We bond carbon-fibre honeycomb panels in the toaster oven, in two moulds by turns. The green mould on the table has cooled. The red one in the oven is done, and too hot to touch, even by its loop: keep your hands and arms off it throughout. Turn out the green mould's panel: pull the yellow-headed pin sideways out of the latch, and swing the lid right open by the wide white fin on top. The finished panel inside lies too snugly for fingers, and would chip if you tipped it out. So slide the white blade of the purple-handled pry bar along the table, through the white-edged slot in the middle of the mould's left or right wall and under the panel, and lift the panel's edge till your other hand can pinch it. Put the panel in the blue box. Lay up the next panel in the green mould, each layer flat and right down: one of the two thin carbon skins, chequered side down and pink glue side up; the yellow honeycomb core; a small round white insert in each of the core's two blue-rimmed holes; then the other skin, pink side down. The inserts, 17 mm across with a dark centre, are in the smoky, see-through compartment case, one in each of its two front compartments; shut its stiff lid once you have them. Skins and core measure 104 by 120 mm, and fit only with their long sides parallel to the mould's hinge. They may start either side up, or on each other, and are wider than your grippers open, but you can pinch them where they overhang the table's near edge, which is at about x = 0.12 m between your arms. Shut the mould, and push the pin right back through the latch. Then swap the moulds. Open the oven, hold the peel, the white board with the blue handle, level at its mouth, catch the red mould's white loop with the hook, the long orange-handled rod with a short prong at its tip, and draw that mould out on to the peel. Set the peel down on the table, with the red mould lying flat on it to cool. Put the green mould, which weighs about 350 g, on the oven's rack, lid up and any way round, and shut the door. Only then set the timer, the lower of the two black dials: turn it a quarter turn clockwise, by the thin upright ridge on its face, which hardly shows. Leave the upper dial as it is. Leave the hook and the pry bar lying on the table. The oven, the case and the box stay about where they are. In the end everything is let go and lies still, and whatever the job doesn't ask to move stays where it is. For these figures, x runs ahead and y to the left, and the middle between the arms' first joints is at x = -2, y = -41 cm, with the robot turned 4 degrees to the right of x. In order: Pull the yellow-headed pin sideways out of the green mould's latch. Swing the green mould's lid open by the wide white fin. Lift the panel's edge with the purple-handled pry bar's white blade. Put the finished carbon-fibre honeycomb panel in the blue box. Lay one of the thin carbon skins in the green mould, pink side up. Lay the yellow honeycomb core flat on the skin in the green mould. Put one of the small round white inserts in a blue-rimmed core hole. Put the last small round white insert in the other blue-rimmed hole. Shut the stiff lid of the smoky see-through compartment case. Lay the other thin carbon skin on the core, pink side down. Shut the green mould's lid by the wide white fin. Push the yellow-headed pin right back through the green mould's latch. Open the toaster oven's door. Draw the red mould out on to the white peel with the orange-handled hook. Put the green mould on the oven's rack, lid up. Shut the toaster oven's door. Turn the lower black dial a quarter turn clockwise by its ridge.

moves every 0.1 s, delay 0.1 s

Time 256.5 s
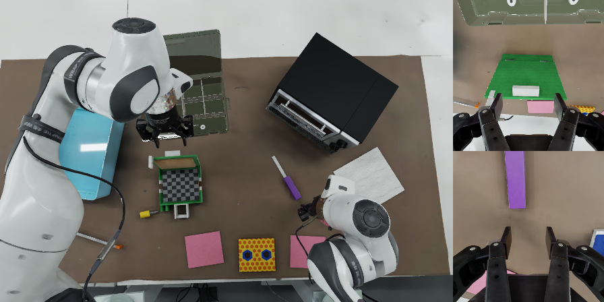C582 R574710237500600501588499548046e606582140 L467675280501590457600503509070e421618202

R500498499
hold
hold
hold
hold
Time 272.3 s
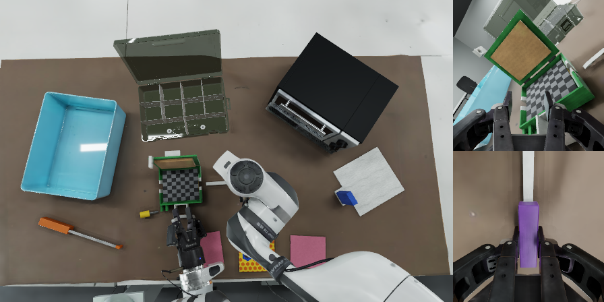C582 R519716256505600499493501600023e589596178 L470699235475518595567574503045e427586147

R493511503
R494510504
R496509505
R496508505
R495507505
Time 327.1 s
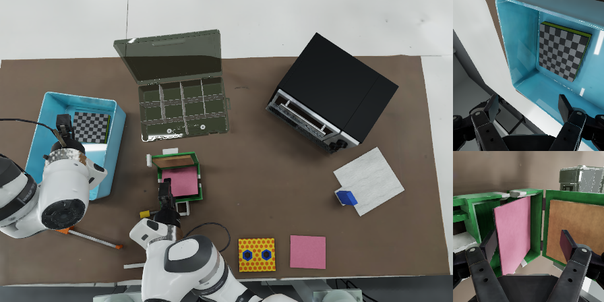C582 R460702251489571569494430571079e565603170 L391679294458565563490566425080e406585153

R503486486
R504481483
R506477480
R521477477495500497500
R534479475491501496500
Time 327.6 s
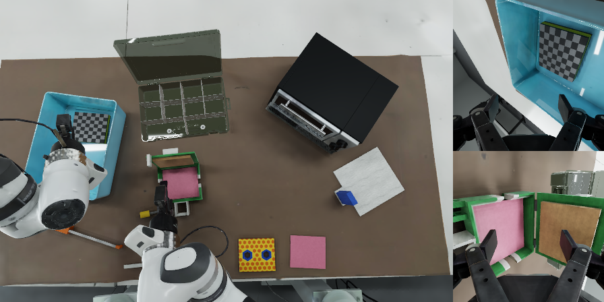C582 R459695248488570571494428569079e568600167 L391679294458565563490566425080e406585153

R535485479491500495500
R543493478490501495500
R548501476489501495500
R553507473487501495500
R544507476488500496500
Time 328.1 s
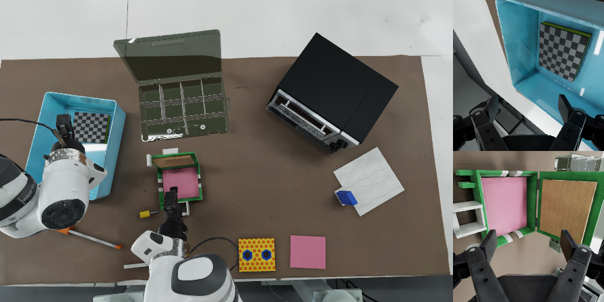C582 R471690243493576564492435576079e576594162 L391679294458565563490566425080e406585153

R544507475488500497461
R544509474488500498461
R548511472487500498461
R540510476489499499478
R541510476490500499494
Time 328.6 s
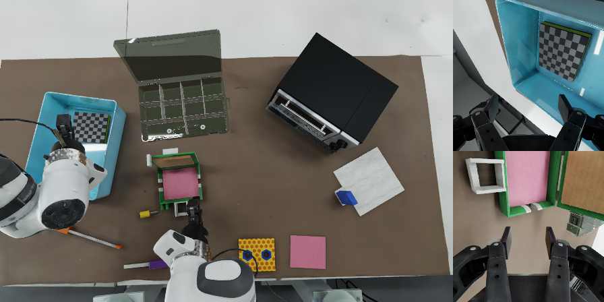C582 R486693237498584555490445583040e584589157 L391679294458565563490566425080e406585153

R542512475489500500500
R545514472488500500500
R538512476490500501500
R539512477491500501500
R540513477491501502500
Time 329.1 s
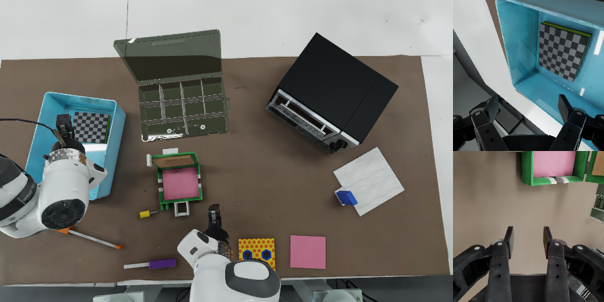C582 R500697232501589546491454588040e592585152 L391679294458565563490566425080e406585153

R544515475490501502500
R537512479492501502500
R538512480493501502500
R539513480493502503500
R543516478492502503500
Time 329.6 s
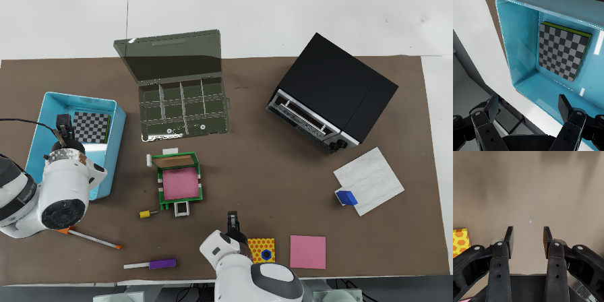C582 R512702226502592538493462592040e597584147 L391679294458565563490566425080e406585153

R536512482493501503500
R536512482494501504500
R532511483494502504500
R531512484495502504500
R528510486495501504500
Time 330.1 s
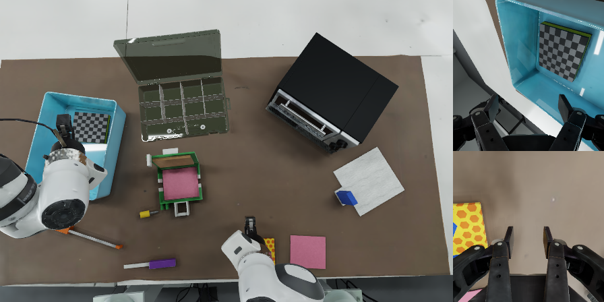C582 R524709221502595531496469595040e602583143 L391679294458565563490566425080e406585153

R520506490497501503500
R512507493498500503500
R506507496499500503500
R503509497
R502508499
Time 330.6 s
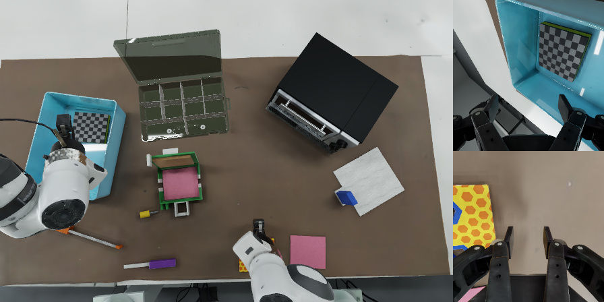C582 R530713218501596528497472596040e604582141 L391679294458565563490566425080e406585153

R502509500
R501511501
R500513501
R499514501
R498512501
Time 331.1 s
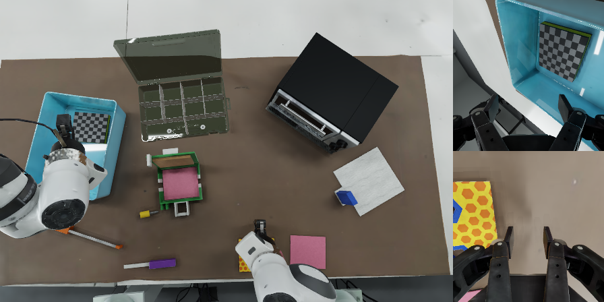C582 R531715217500596528497472596040e604582141 L391679294458565563490566425080e406585153

R497509501
R497507501
R497505502
R497504502
R497504502
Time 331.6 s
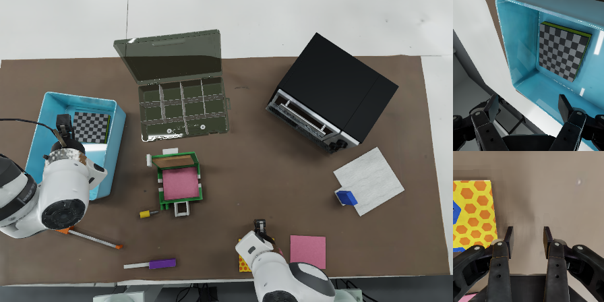C582 R531716217500596528497472596040e603582143 L391679294458565563490566425080e406585153

R498504501
R498504500
R499503500
hold
hold
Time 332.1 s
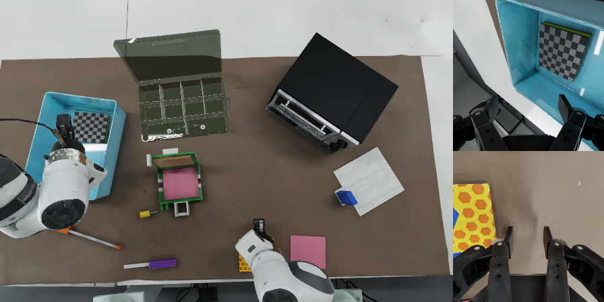C582 R531717217499596528498472596040e602583143 L391679294458565563490566425080e406585153

hold
R500498500
R500498500
R500498500
R500498500
R500498500
R500498500
R500498490
R500499479
R500499468
R503498460
R505497456
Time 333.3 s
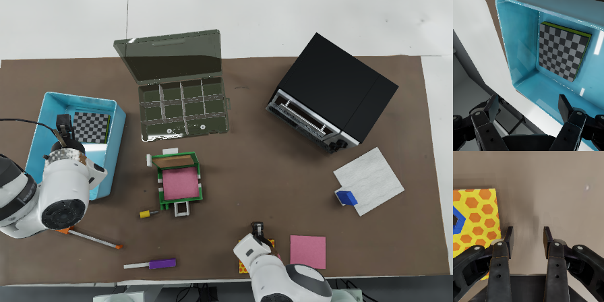C582 R529718214499596527498473596040e602583142 L391679294458565563490566425080e406585153

R507495455
R508494459
R509495464
R509495475
R509496483
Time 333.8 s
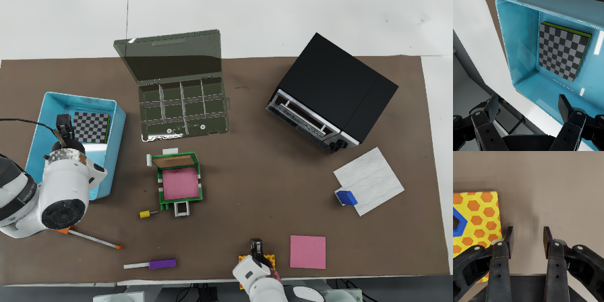C582 R529718201498596528496472596039e605582136 L391679294458565563490566425080e406585153

R508496489
R507497491
R506485495
R506474498
R505463499502500499500
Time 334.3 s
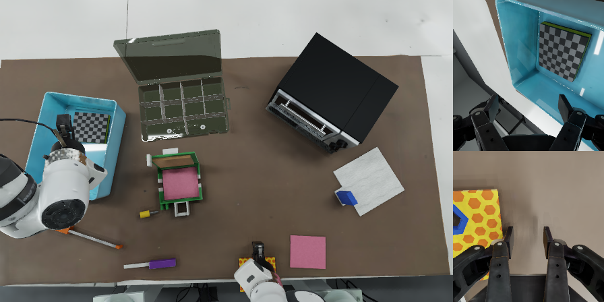C582 R530717199499596528499472596039e609582132 L391679294458565563490566425080e406585153

R503456501504499500500
R500456490512498500500
R499459479519498500500
R498465470524498500500
R501470466528499500500
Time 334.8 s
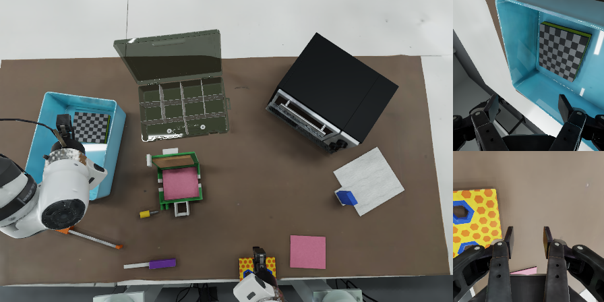C582 R527703196499591541499459591039e617585121 L391679294458565563490566425080e406585153

R505475467530500500500
R506478470531500500500
R505483471532500500500e520522455
R504487471532500500500e513520462
R502494467531499500500
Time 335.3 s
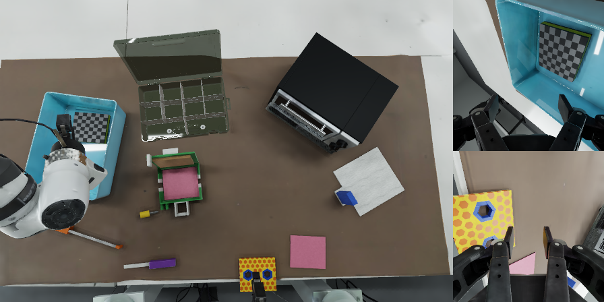C582 R527698183499573568499432573039e624590105 L391679294458565563490566425080e406585153

R501500462530499500500
R499504459528498501500
R496507459526498501500
R493507465520498500500
R492514465518499500500
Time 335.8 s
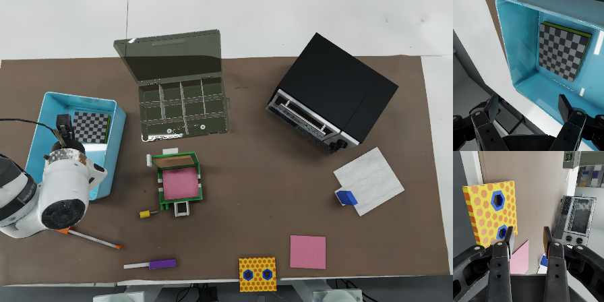C582 R531700168498539592500408539039e621597093 L391679294458565563490566425080e406585153

R493521463516500499500
R494525464514501499500e458517476
R496530468513501499500e462529466
R497530475512502500500
R496526481512501500500
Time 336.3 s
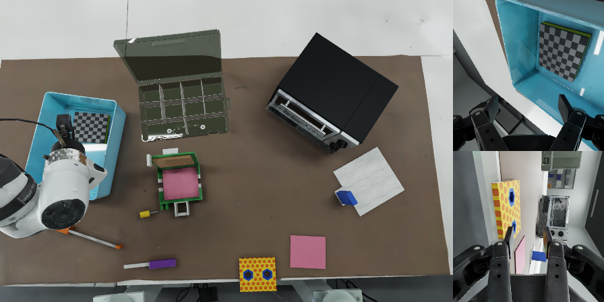C582 R532707158497519598499402519039e612603083 L391679294458565563490566425080e406585153

R494520486512501501500
R491512490510500501500
R490510493509500502500
R490510495507500502500
R491511495506500502500
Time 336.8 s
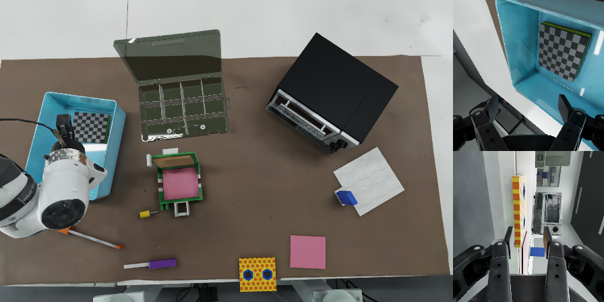C582 R534714156498508600498400508039e606614073 L391679294458565563490566425080e406585153

R491511496505500502500
R492512495504500502500
R492512495504500501500
R491512494504500501500
R491509494503500502500
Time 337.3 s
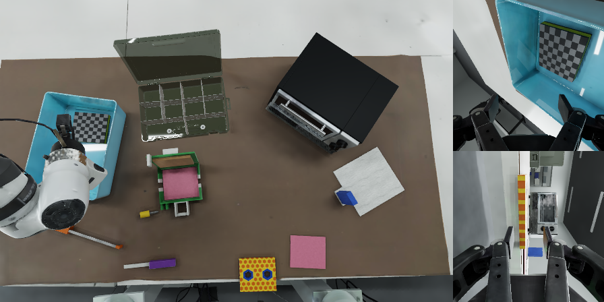C582 R534717157498501600498400501039e605621069 L391679294458565563490566425080e406585153

R490507493
R490505492
R491505491
R491505491
R492505491
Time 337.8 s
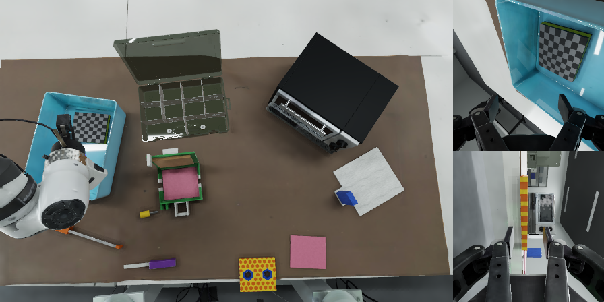C582 R534718157497499600499400499039e604624067 L391679294458565563490566425080e406585153

R492504492
R494502495
R497501498
hold
hold
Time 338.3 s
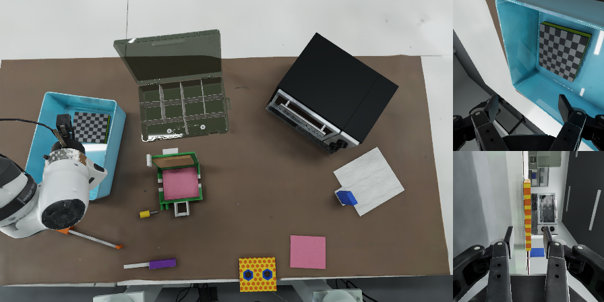C582 R532719155498499600501400499039e604626066 L391679294458565563490566425080e406585153

hold
hold
hold
R501499505
R501499510
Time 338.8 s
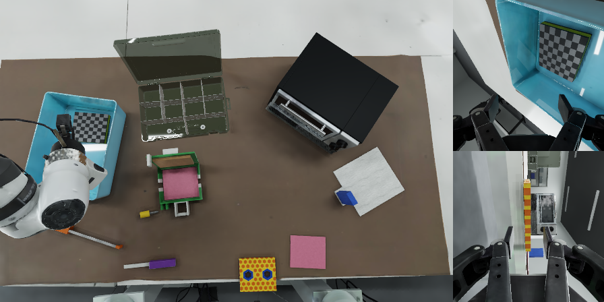C582 R532719155498498600500400498039e604627065 L391679294458565563490566425080e406585153

R501499518
R501500525
R499500529
R497499530
R496498526500497499500
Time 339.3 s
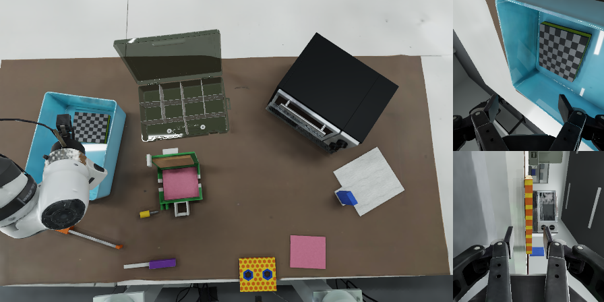C582 R533720161501499600500400499039e602627065 L391679294458565563490566425080e406585153

R495498522500496499500
R496498518500496499500
R496498517500496500500
R496497516499496500500
R495498516499496500500
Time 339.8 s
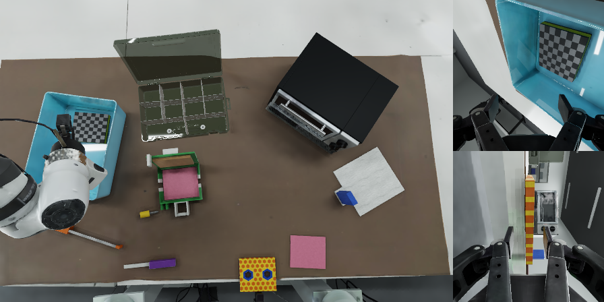C582 R533720166501499600499400499039e601629065 L391679294458565563490566425080e406585153

R495498514499496500500
R496498512500497500500
R496498511500497500500
R496498509500496500500
R496499508500496500500
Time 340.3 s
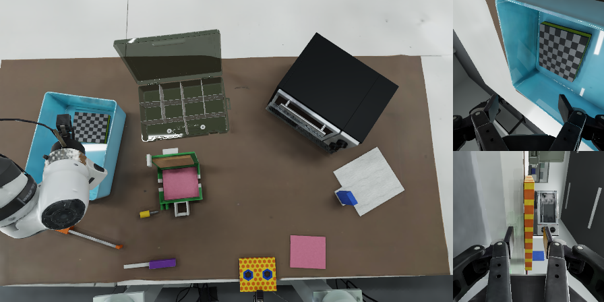C582 R533720169501499600499400499039e600629065 L391679294458565563490566425080e406585153

R496499507499496500500
R496499507499496500500
R496499507499496500500
R498498506
R500499503
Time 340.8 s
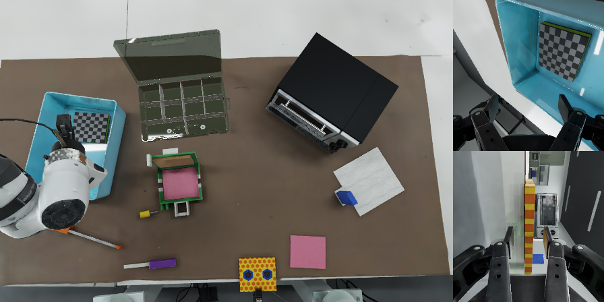C582 R532720170499499600498400499039e600629065 L391679294458565563490566425080e406585153

R500499500
hold
R500499497
R501499497
R501499498
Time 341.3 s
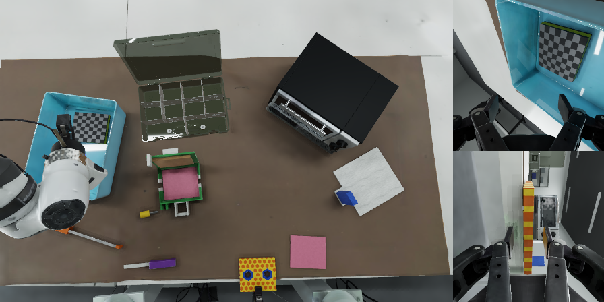C582 R531719171497499600499400499039e600629065 L391679294458565563490566425080e406585153

hold
hold
hold
hold
hold
R501501499500501500460
